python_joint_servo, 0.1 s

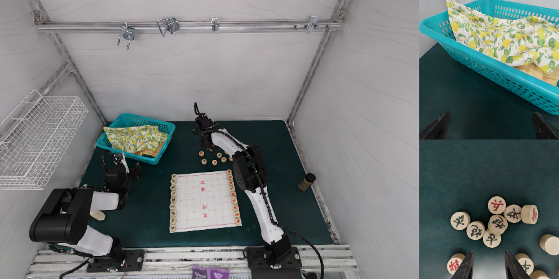R joints 27 139 119 -46 13 33, 519 -71 51, 45 -3 -89, -13 -99 -4, 35. L joints -1 89 21 43 -13 -7, 376 330 79, 88 21 -42, 24 -97 1, 93. Camera -127 -52 872, 64 -1 -77, -2 -100 0
right.servo_j([0.476, 2.423, 2.075, -0.808, 0.234, 0.568])
right.gripper.move(0.035)
left.servo_j([-0.022, 1.546, 0.359, 0.744, -0.232, -0.117])
left.gripper.move(0.093)

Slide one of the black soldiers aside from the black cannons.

right.servo_j([0.478, 2.483, 2.073, -0.809, 0.239, 0.567])
right.gripper.move(0.034)
